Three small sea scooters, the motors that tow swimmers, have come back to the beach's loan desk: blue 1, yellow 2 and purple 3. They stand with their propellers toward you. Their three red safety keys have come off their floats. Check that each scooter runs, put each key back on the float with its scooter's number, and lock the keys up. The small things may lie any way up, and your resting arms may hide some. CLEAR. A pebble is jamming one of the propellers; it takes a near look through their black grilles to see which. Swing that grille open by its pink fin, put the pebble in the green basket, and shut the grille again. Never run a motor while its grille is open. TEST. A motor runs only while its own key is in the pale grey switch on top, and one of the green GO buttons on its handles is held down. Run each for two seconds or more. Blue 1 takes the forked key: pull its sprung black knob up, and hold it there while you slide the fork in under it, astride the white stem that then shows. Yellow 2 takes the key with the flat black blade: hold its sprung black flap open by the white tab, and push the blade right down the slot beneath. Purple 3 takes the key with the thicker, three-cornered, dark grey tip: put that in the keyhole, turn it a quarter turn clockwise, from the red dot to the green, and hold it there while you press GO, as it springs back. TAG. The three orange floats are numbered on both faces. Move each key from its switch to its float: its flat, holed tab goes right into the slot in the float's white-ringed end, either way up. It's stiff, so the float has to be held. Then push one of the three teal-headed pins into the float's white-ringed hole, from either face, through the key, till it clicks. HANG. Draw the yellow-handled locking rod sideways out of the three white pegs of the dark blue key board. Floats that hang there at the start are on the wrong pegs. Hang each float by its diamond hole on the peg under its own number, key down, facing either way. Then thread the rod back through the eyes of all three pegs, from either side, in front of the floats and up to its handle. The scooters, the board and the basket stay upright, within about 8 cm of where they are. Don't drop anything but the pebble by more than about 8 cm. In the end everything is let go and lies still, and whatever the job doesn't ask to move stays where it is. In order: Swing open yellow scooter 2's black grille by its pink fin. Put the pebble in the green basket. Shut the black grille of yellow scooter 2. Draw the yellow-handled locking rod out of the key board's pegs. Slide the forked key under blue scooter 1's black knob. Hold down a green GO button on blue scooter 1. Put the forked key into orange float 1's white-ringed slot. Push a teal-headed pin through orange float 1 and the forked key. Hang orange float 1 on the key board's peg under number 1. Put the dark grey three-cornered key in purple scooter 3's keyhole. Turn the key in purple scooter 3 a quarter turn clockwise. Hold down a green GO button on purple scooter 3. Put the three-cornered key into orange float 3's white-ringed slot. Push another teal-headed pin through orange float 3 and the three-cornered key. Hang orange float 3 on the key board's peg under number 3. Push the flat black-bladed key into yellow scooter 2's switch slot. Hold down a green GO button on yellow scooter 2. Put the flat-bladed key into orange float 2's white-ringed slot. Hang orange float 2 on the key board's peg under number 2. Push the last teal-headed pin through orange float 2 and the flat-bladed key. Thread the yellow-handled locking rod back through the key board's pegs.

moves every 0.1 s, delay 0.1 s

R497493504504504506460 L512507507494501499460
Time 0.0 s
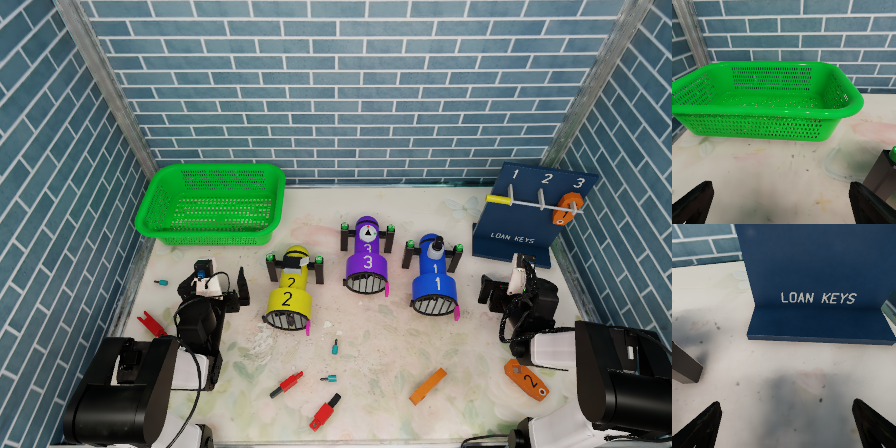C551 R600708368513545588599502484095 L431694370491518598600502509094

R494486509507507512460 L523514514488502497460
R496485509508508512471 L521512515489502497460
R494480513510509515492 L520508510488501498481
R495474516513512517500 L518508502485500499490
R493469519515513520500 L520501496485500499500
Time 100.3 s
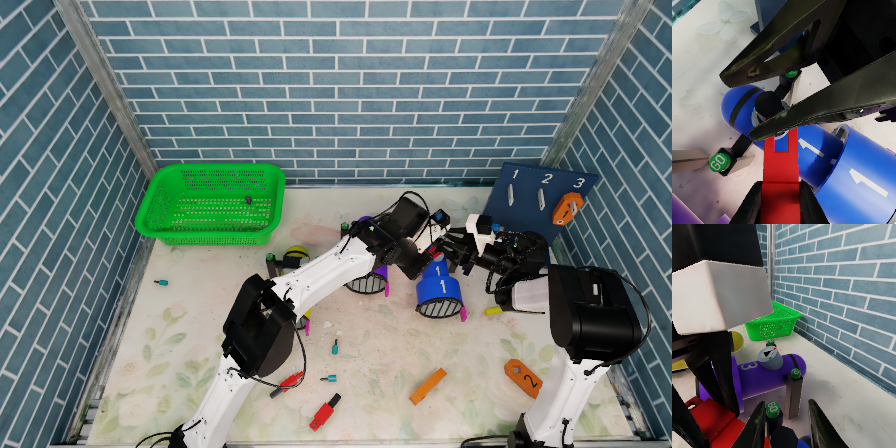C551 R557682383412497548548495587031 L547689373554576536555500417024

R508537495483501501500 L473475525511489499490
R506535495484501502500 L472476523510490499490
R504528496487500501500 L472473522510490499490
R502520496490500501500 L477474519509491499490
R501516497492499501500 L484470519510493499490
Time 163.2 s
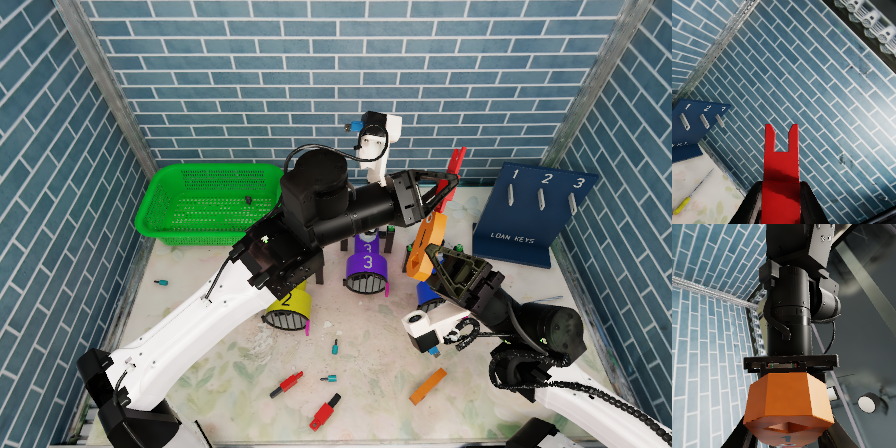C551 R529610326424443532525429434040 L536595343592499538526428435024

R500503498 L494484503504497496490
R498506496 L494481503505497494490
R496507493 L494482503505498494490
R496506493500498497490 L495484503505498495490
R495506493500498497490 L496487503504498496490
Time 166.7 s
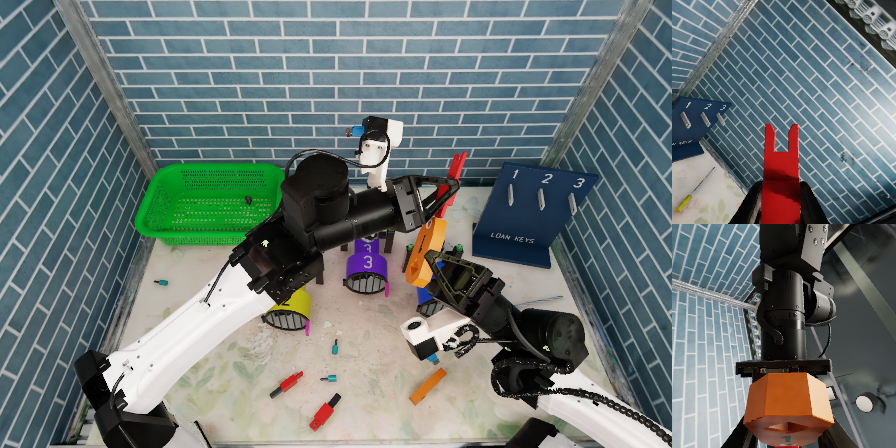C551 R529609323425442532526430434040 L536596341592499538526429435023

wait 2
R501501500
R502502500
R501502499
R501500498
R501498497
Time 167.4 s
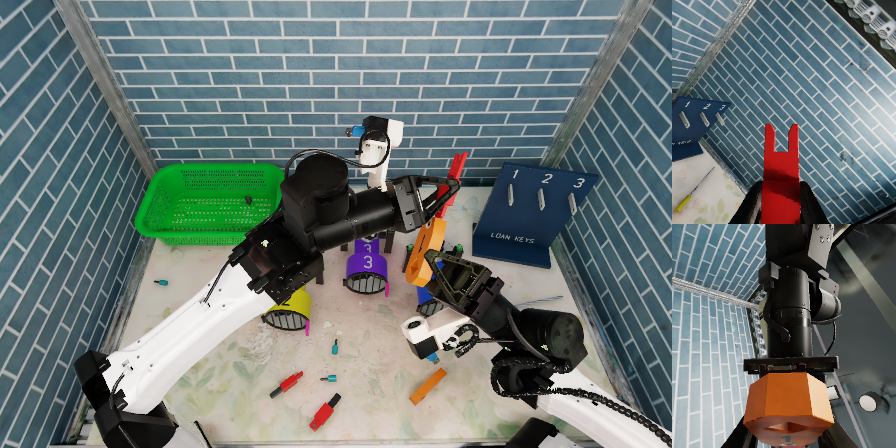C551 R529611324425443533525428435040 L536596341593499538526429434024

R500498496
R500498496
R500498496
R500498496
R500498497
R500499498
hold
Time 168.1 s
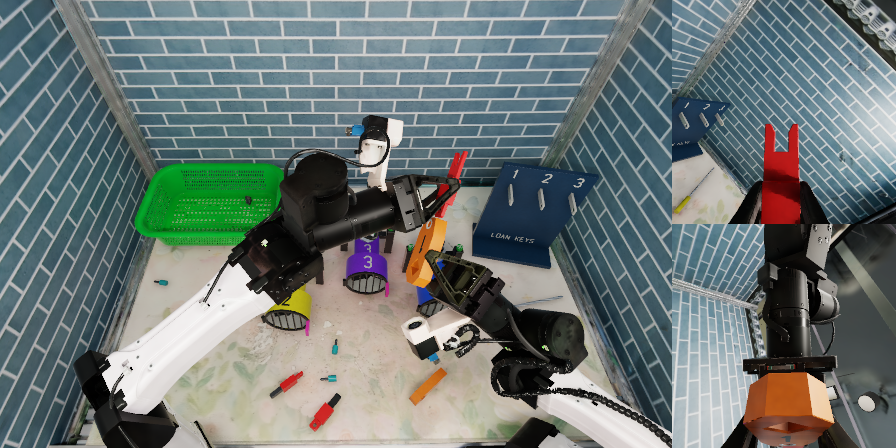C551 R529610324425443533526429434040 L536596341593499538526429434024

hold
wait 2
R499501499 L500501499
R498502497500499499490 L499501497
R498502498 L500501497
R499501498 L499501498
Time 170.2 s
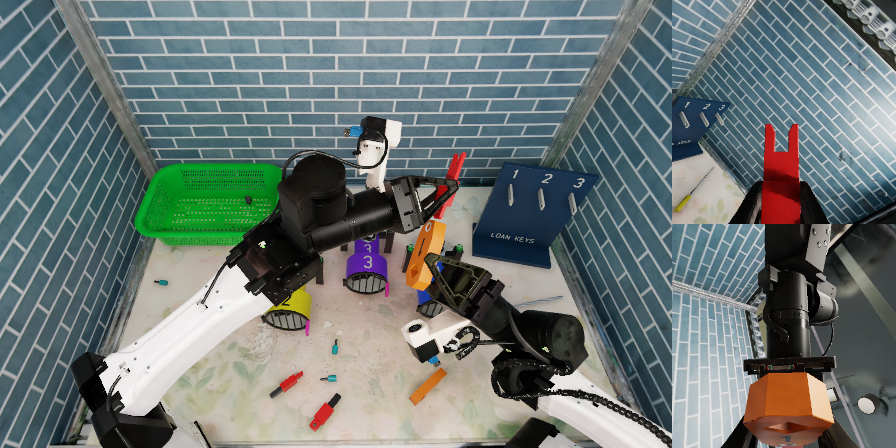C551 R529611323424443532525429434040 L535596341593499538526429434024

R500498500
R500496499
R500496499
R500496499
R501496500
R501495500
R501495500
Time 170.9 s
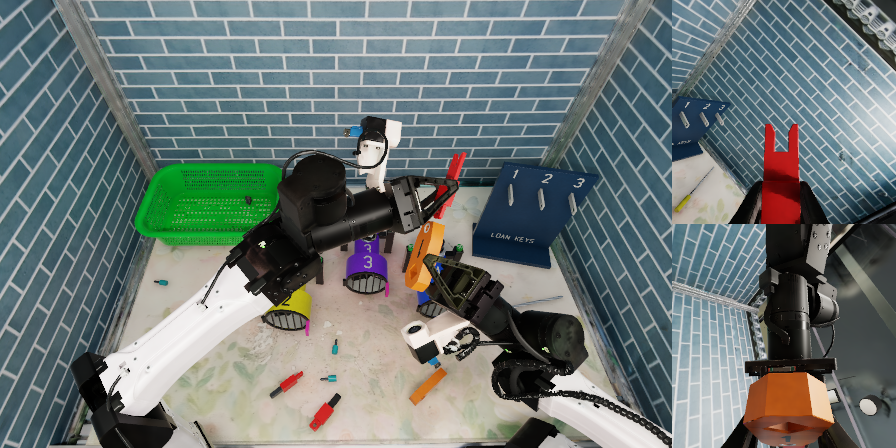C551 R528611323424444532525429435040 L535596341593499538526429434024

R501495500
R501495500
R501495500
R501495500
R501495500
R501497500
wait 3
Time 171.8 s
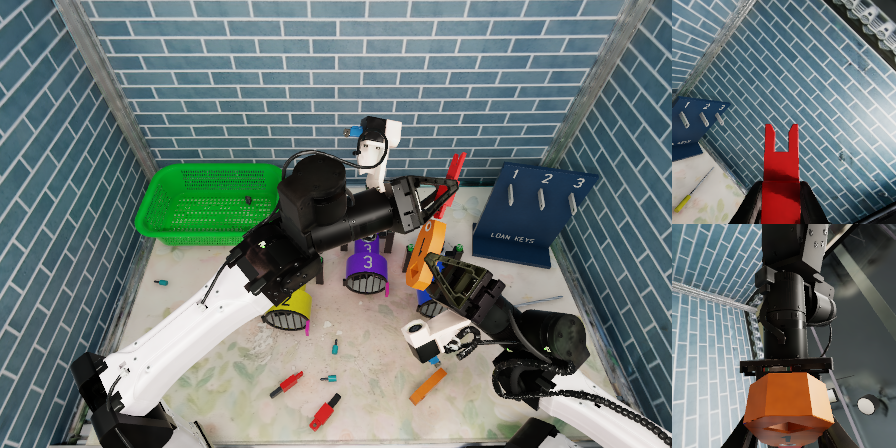C551 R529610323424443531526429434040 L536596341593498538526429434024

L500502499
L500503497499501500490
L499503496
L498504496
L497502495
L496500494500501500490
L495498493
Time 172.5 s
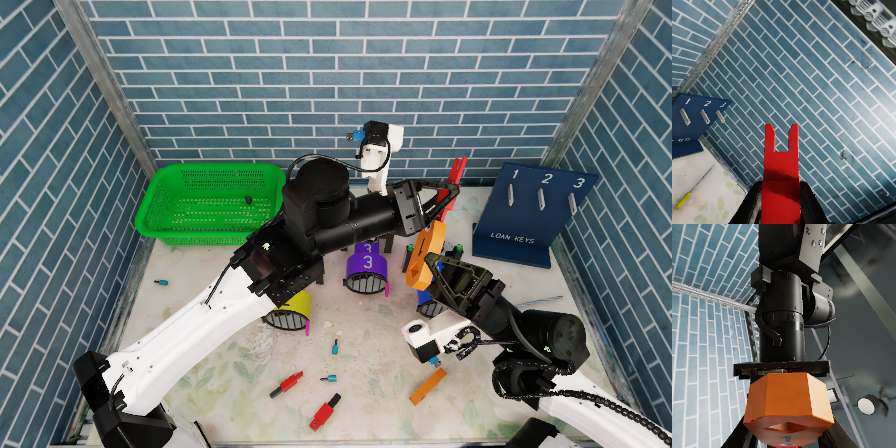C551 R529610323424443531526429434040 L536598341593499538526429435024

L495498493
L495498493
L496498493
L496498493
L496498494
L498499495
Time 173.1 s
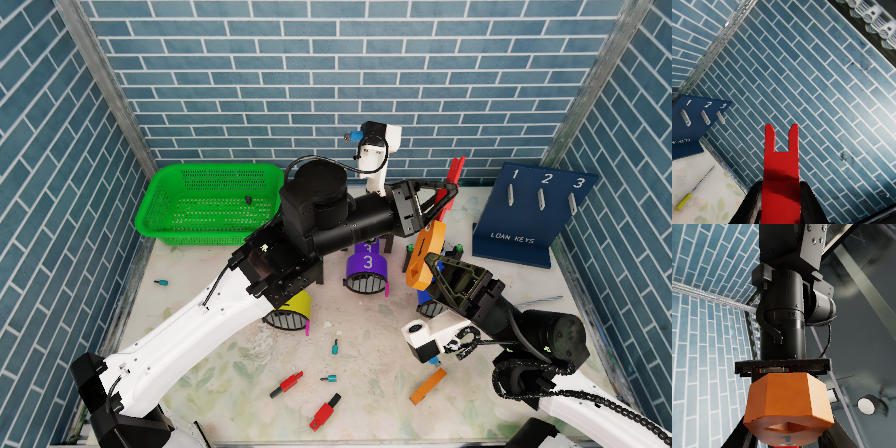C551 R529610323424443531526429434040 L535597340592499538526429435024

L499502498
L500503499
L500502499
L500502499
hold
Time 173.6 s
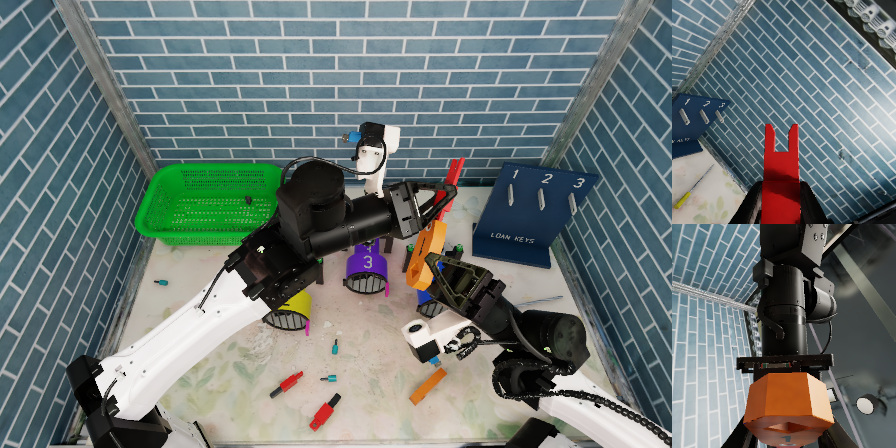C551 R529610323424443531526430434040 L535597339593499537526429435024

hold
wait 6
R502498502500501501490 L501503498499500501490
R505496505500503502490 L501507496
R507494505500504504490 L500513491498500502490
R509492505500504504490 L500517487498500502490
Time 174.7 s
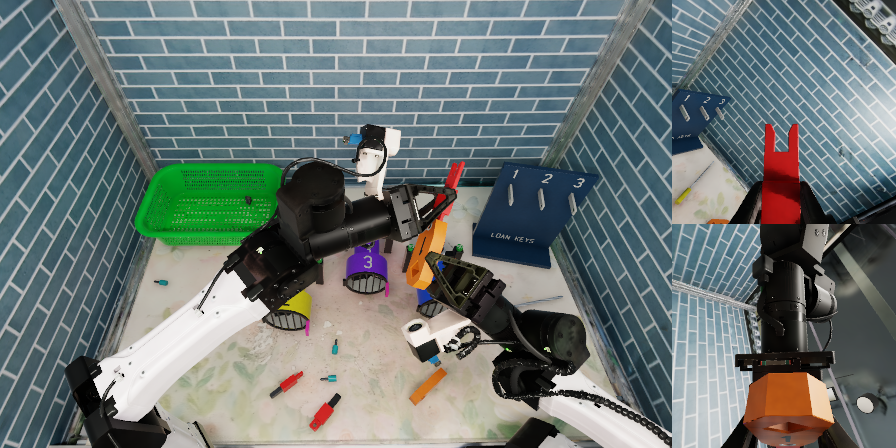C551 R529610323425443532525429434040 L535599338593501537526428435024

R508492503500504504490 L500515487
R508491503500504504490 L501513488
R511489506500505506490 L504515487497503504490
R514487507500507507490 L507518485496506506490
R516485508500508508490 L509520483496507507490
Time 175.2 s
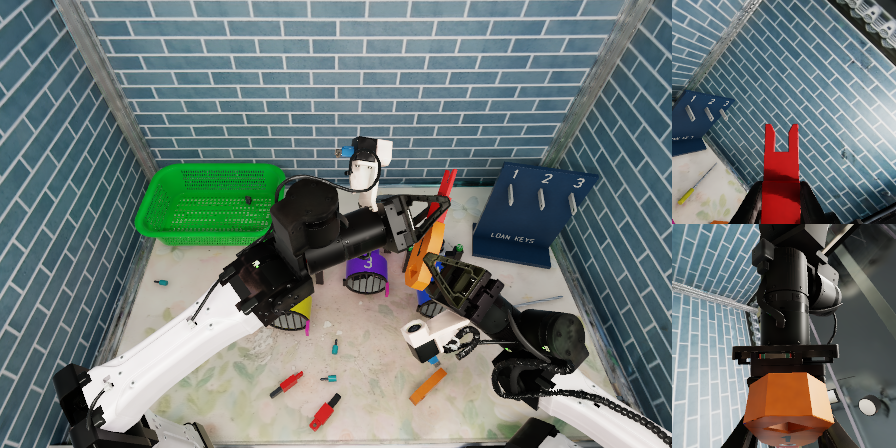C551 R528610323424444531526429434040 L533600337591498540527429436024

R518484510500509509490 L510523482495509508490
R518484510500509509490 L510523482495509508490
R518484509500509509490 L509523482495509508490
R514486507500507507490 L507519486496506506490
R511489504501505506490 L505515489497505505490
R509490503501504505490 L504512492497503504490
R509491502501503505490 L503511493498503504490
R507492501501503504490 L503508494498502503490
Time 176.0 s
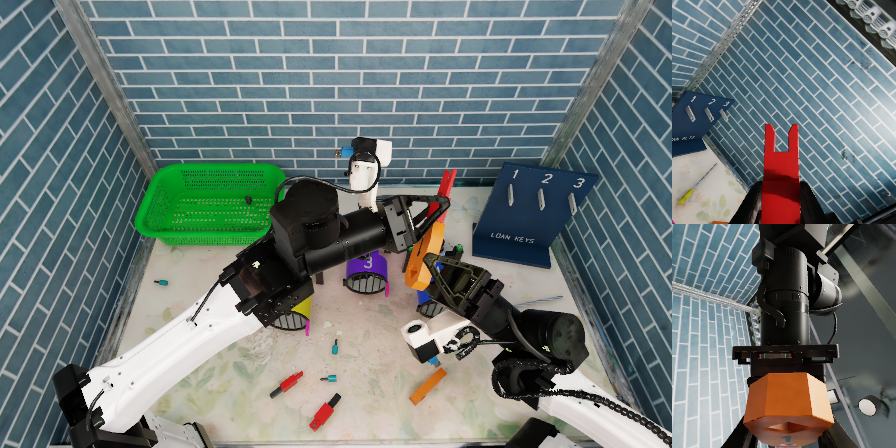C551 R528610323423444531526429434040 L533600337591498541527429435024

R505494500501502503490 L502506496499501502490
R504495499501501502490 L501503497
R502496498501500502490 L500501499500500501490
R501498497501499501490 L499498500500499500490
R501498497
R501498498
R501498497
R501498497
R502498498
R502497498
R502498498
R501498497
R501498498
R501498498
R501499499
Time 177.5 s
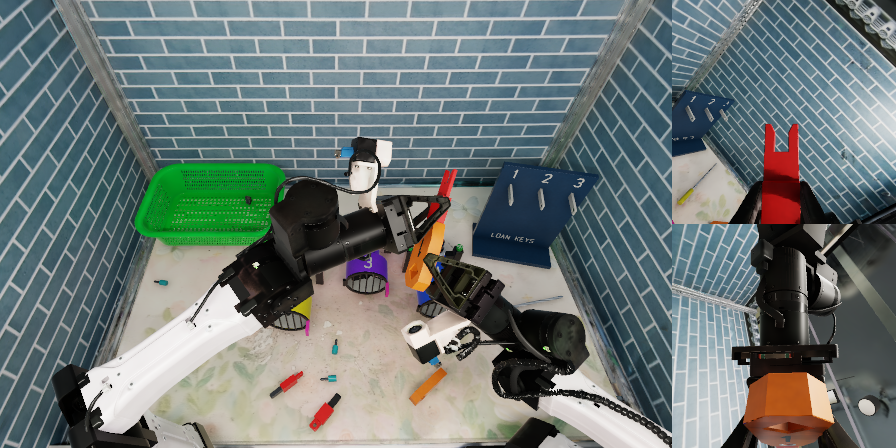C551 R528610322423443530526429434040 L533600337591498541527429436024

hold
hold
L500500501501500500523
L500500501501500500523
L500500501501500500520
R499502501
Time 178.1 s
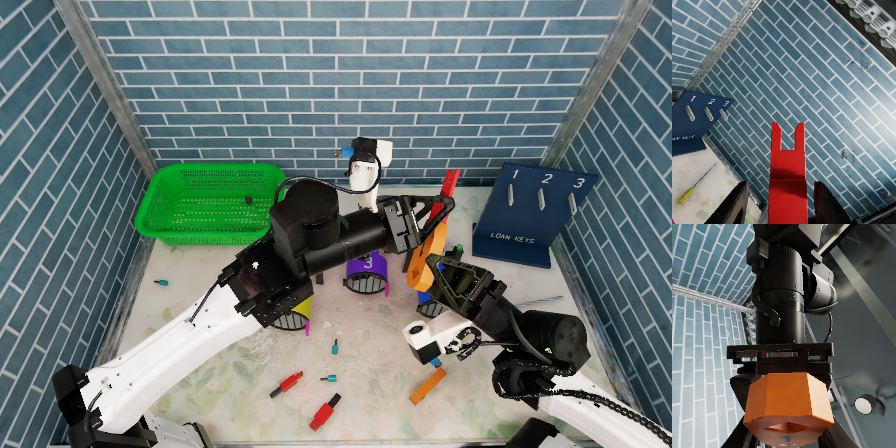C551 R529609322424442529527431433040 L533600336591499541527429436045

R499503502
R499503502
R499503502
R498503502
R498503501 L494500497
R499502501 L488501494
R503502502496500501490 L483503491
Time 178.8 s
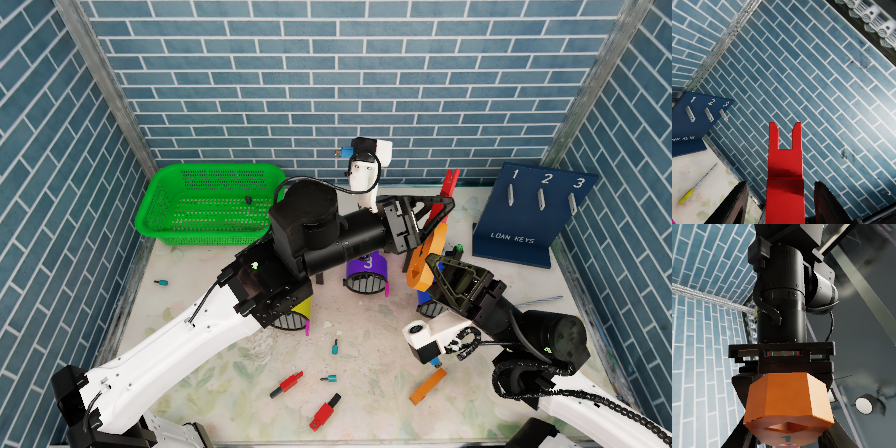C551 R529609322424442530527430434040 L532599336591498541527429435045

R506502504493499503490 L481506492
R511504504487497506490 L481511497497499502500
R515505505482496509490 L481516502496498503500
R517507506478494511490 L481523508493496505500
R517507507476493512490 L479530512490494506500
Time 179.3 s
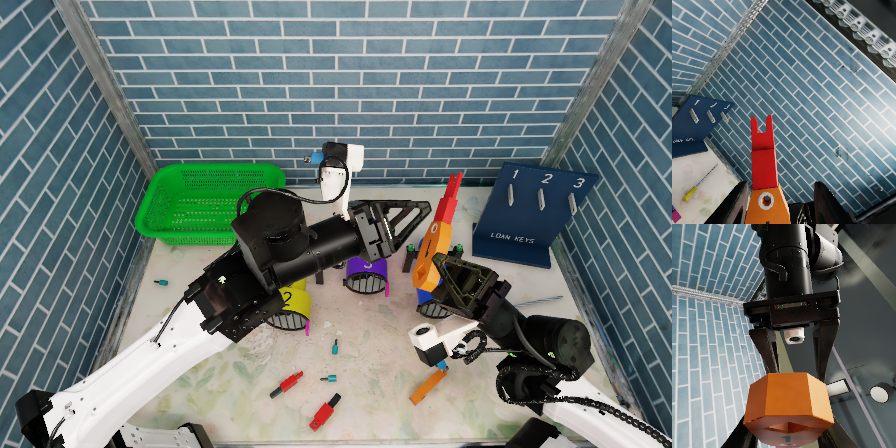C551 R532612323427442537533423446040 L522597333590496543528430435045

R516508509475493512490 L478535516488492507500
R515510510474493512490 L477539518486490507500
R515511510473492513490 L476540519485489507500
R514512510473492513490 L475541521484488508500
R514513510473492514490 L474542522484487508500
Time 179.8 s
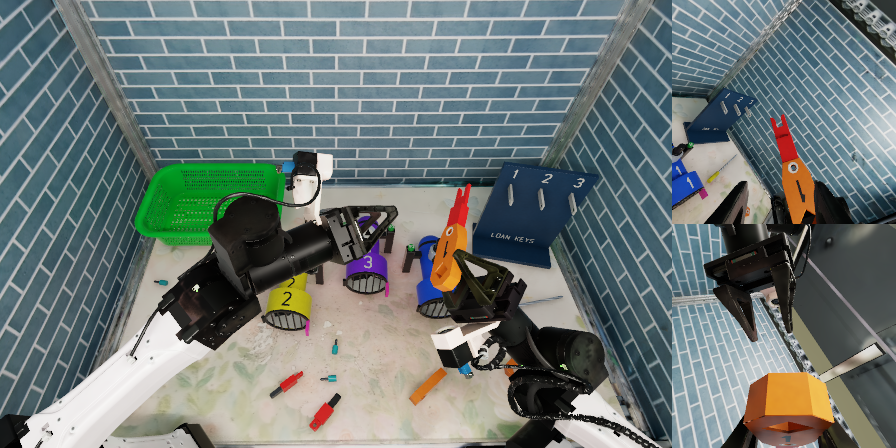C551 R539615325432444547547417469040 L513604336586505551537426444045

R513514510473492514490 L473542521484487508500
R513515510474492514490 L473544520484487508500
R512515510474492514490 L472544520484487507500
R512515510474492514490 L472544520484486507500
R511515509474492515490 L471544519484486507500
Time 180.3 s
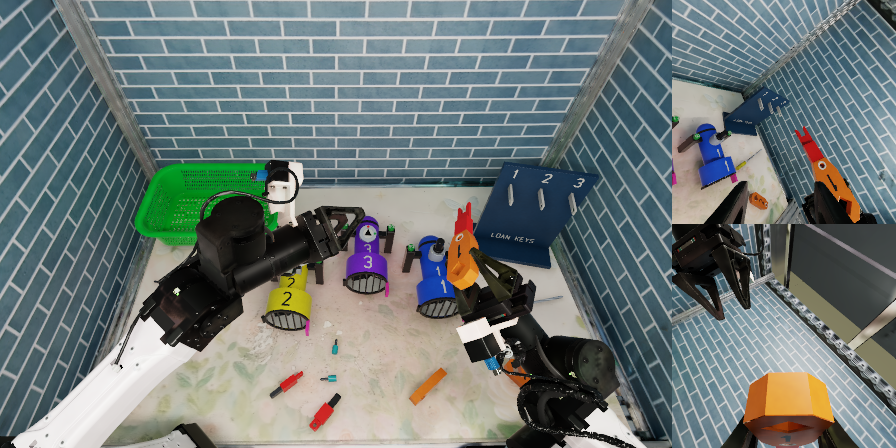C551 R545619326438448558563423497040 L503614343577518562550423461045

R511515508474492515490 L471543518485486507500
R510518509474492515490 L470543518485486507500
R510518508474493515490 L470543517485486507500
R509517507474493515490 L469543517485486507500
R508517506474492516490 L469543516485486506500
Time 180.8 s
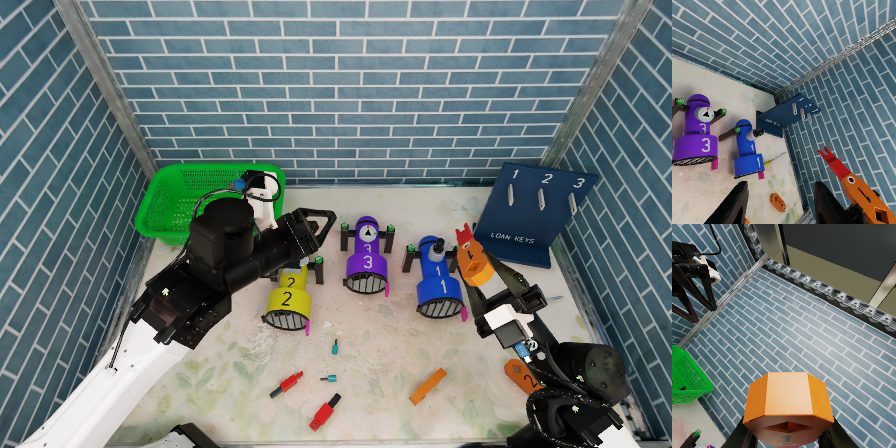C551 R550624328443455569576439523040 L492624349565531570560423479045

R508517506475493516490 L469543515485486506500
R505510503482494512490 L478535510487490505500
R504508502484494511490 L479532509488490504500
R504506501485495511490 L480531509489490504500
R504503499487495511490 L479531510489490504500
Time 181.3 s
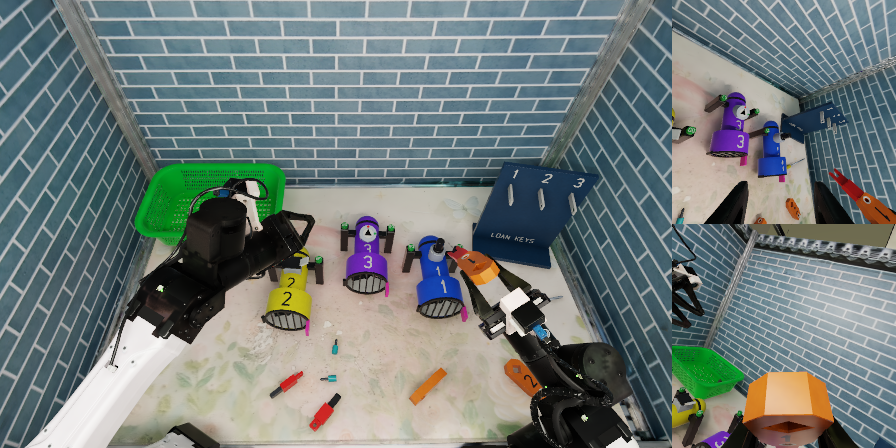C551 R553631330446465577583460540040 L483632353554542573565425495045

R501498497491495508490 L484529508490492504500
R502496497493496507490 L487527507491493503500
R501494496495496507490 L488527507491493503500
R501491494496496507490 L487528507491493503500
R501489493497496506490 L488527507491493503500
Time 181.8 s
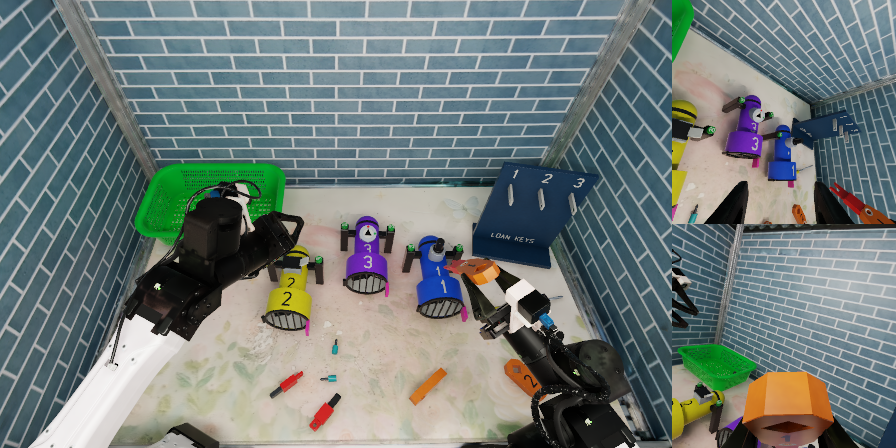C551 R554635331448473581585474546040 L478635354548546575567426503045

R501489494498496506490 L489527507491494503500
R501487494498496506490 L489526507491494503500
R500487494498496506490 L489527507491494503500
R499486493500496505490 L491526507491494503500
R498485493502496503490 L493524506492495503500
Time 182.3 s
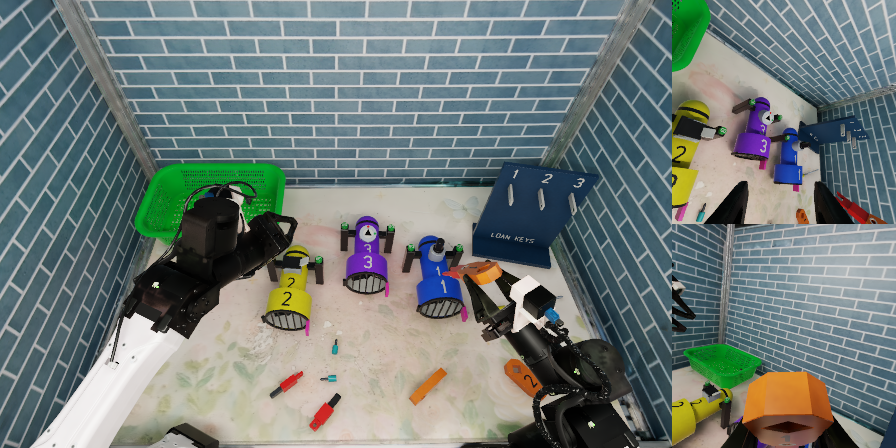C551 R555637331449476583586483548040 L476637355544549575568427508045

R498484493503496502490 L494522505493496502500
R498484493504497502490 L495520504493496502500
R497483493504497502490 L495520504494497502500
R497482492505497501490 L496520504494497502500
R498484493504497501490 L497518504494497502500
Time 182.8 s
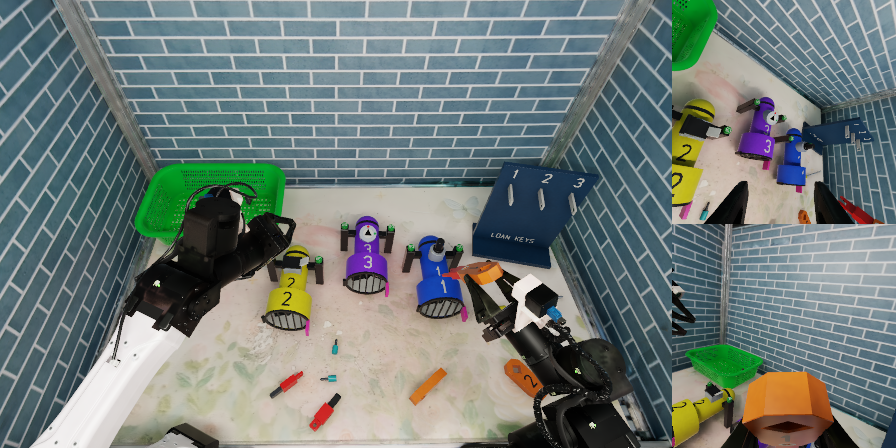C551 R556636331449476583586485548040 L475640356542552574569428511045

R498490495503497501490 L498512503496498501500
R498496498 L498505501
hold
hold
L500498499
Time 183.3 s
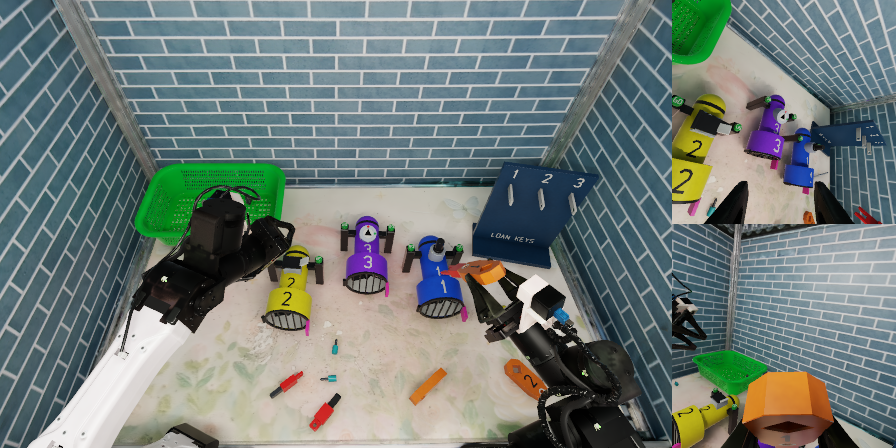C551 R555633329446473580584484551040 L474644357540556573569430516045

L500498499
L500498499
R500502501 L500498499
R500503501 L500497499
R500503501 L500498499
R501503501 L500498499
R501503501
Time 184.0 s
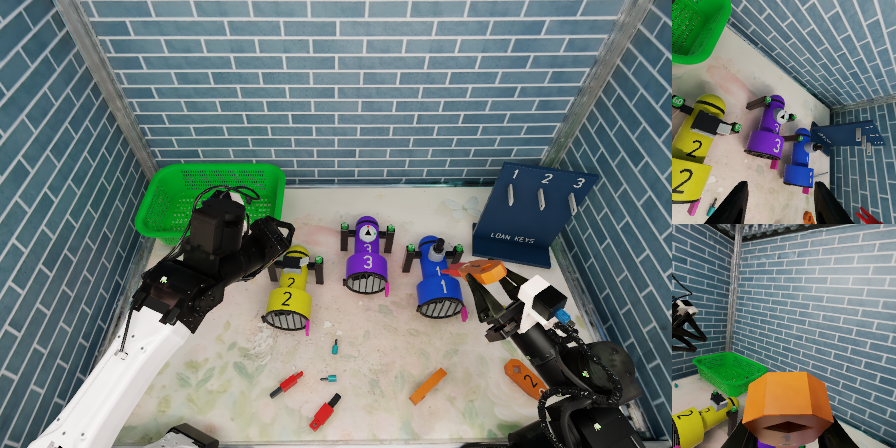C551 R555632329446472580584484551040 L474643357540556573569430516045

R500503501
R500503501
R500502501
R500502501
R500502501
R500503501
R500502501
R503506501493500504490 L491508504497496501500
R506509502486499509490 L481515508494492503500
R508513502480498513490 L473523511491489504500
R508513500478497515490 L471528512489488505500
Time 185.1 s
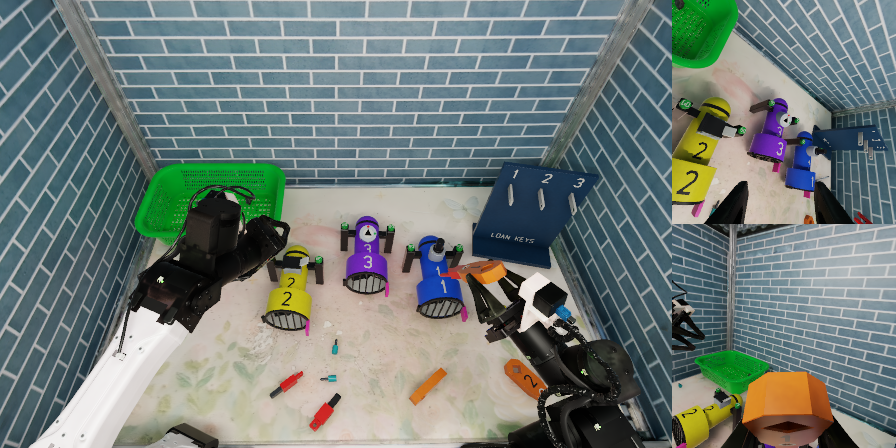C551 R556635330448476582585492552040 L471644358536557574569430519045

R506510496478496516490 L471532512488488505500
R504507494479495517490 L471533511487488505500
R503507493479495518490 L470533510488487505500
R503508493478496518490 L470533510488487506500
R502509493478496518490 L469532509488487506500
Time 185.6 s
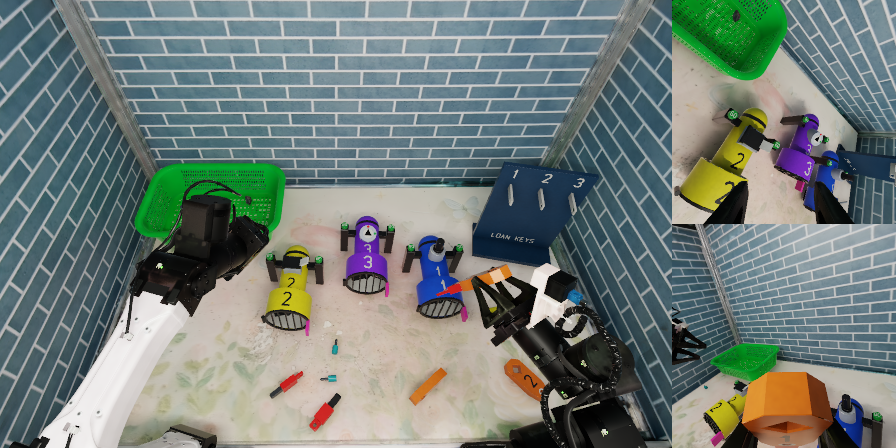C551 R559641331451490587584523550040 L459654363522567571568438538045

R502508492478496518490 L468532509487487506500
R501508492478497518490 L468532509487487505500
R500508491478497518490 L468531508488487505500
R499507491478497518490 L468529508489487505500
R499508491478497518490 L468527508489487505500
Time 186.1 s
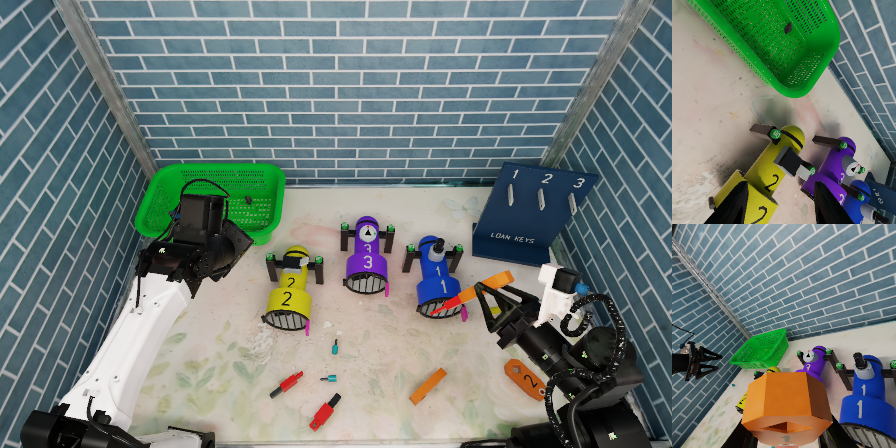C551 R561647329451505587574556538040 L446665367506578562564449558045

R499509492478498517490 L467528508489486506500
R497511492477497517490 L466528508488486506500
R497511492477497517490 L466526508489486506500
R497510492477498518490 L465524509490486506500
R495509491478498518490 L465523508490487506500
